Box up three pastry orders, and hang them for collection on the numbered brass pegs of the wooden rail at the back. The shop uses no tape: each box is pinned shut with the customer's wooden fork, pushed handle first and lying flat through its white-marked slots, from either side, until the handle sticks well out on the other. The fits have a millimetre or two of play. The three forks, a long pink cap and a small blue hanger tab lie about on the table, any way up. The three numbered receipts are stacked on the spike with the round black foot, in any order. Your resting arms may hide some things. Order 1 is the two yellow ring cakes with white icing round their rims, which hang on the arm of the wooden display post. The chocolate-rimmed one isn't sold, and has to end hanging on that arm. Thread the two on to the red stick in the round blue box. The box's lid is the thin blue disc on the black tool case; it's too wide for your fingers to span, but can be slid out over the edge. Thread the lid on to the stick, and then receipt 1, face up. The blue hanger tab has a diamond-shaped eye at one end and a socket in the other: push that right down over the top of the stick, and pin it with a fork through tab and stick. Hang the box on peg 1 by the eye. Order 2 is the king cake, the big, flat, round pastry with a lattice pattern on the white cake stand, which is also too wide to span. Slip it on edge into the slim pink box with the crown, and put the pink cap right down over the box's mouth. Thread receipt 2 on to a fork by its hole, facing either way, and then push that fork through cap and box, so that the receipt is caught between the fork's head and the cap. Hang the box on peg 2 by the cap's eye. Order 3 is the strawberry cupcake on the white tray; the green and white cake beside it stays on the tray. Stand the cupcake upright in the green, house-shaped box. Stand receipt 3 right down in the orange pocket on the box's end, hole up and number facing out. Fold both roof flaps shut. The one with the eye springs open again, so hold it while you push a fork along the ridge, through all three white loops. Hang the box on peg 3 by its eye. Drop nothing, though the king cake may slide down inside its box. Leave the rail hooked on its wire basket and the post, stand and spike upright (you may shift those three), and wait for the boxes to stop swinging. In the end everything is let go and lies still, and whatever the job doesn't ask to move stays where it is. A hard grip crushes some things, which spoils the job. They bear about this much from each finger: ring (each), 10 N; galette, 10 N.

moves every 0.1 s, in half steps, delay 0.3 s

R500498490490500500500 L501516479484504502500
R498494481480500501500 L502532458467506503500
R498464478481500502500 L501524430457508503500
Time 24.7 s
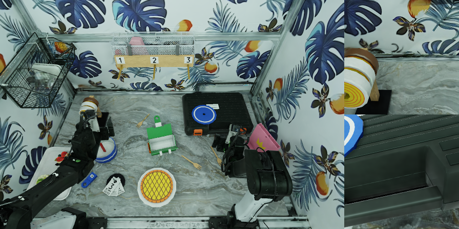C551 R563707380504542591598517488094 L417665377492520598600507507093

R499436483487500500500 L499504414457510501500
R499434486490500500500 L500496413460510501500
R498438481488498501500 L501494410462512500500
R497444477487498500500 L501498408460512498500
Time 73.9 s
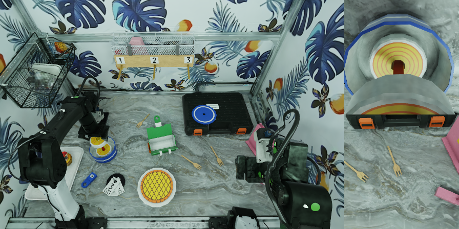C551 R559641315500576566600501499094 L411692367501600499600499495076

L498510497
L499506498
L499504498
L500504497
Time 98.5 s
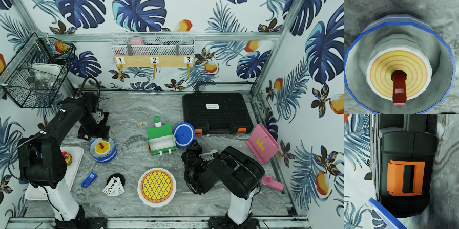C551 R523703369516525595505596474029 L411693366501600499600499496081

R487442541525502521500
R488442540526504520500
R488438540526504520500
R489436537526502520500
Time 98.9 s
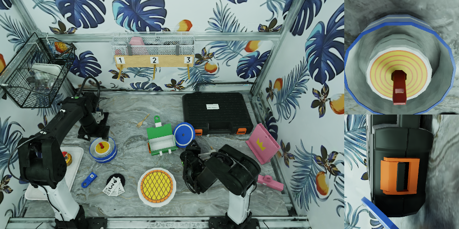C551 R523706370516527595506596472029 L411693366501600499600499496081

R490432536527502522500
R490430536527502522500
R489432534526502520500
R488434533526502520500
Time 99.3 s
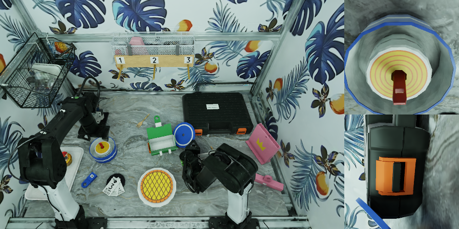C551 R523706371517527595506596472029 L411693366501600499600499496081

R488440530522500518500
R491452520518500514500
R493464511513500510500
R494472505511500507500
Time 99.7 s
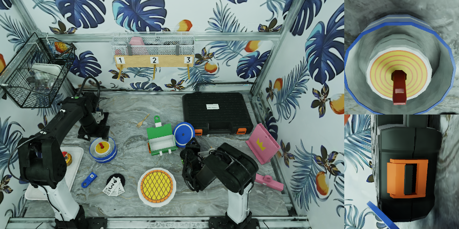C551 R522702374517522596501597477029 L411693366501600499600499496081

R495480504507500505500
R497488502
R498494501
hold
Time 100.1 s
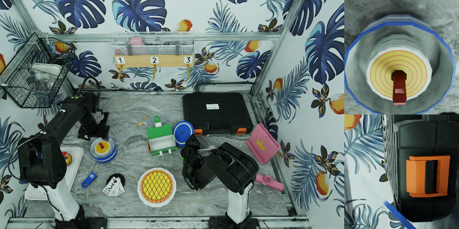C551 R521699375516518597497598482029 L411693366501600499600499496081

hold
hold
R502504499
R502504499
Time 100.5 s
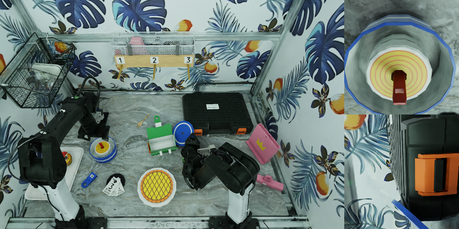C551 R521698375516517597497598483029 L411693366501600499600499496081

hold
hold
R500504497
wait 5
R493502495494488489471
R487504490490476477471
R482506486485466468488
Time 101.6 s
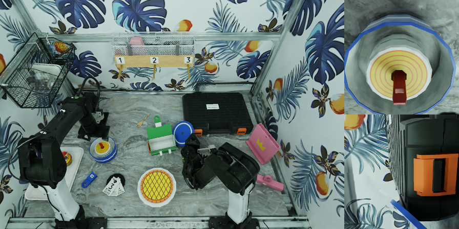C551 R521698375516518597497598483029 L411693366501600499600499496081

R478512485482460461500
R479518486479456458500
R476520486478454456500
R473518485479454458500
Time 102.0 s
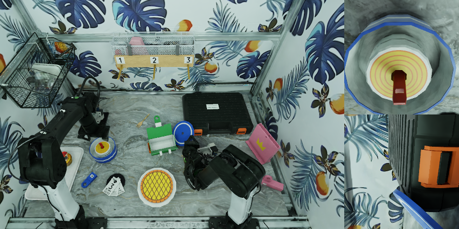C551 R519696374506520598509597479000 L411693366501600499600499496081

R469516486481454456500
R472518484481454456500
R475520484479454458500
R475516484481454459500
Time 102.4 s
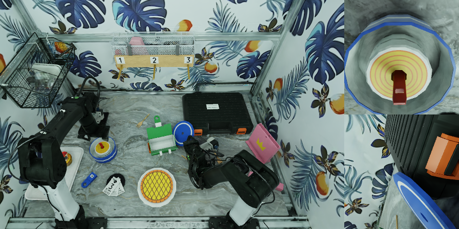C551 R516695373491527596531592476000 L411693366501600499600499496081

R473512485481452459500
R473508485482452461500
R473506485482454461500
R475506484483454462500
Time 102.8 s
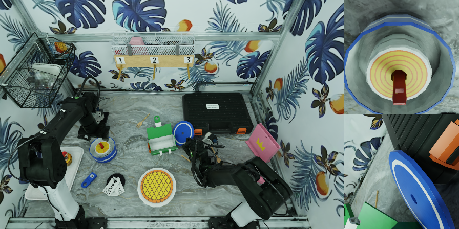C551 R514696370479539590552582477000 L411693366501600499600499496081

R476506483483454462500
R479506483483454462500
R479504483483454462500
R479500483483454462500
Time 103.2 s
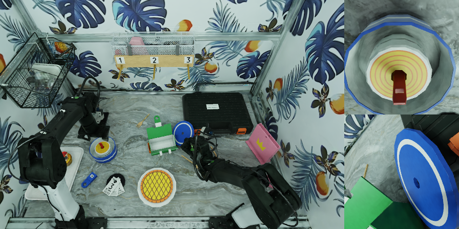C551 R512696369469550581570570484000 L411693366501600499600499496081

R481500482484454464500
R482498481484456464500
R485500481484456464500
R485500481484456464500
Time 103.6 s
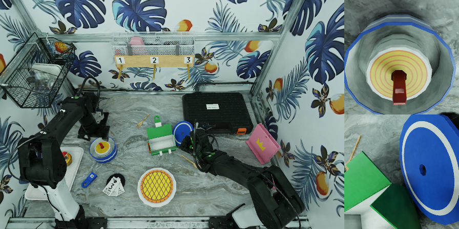C551 R509694367464561570583555495000 L411693366501600499600499496081

R488504481483456462500
R490510480480456462500
R488514479479456461500
R488512479479456461500
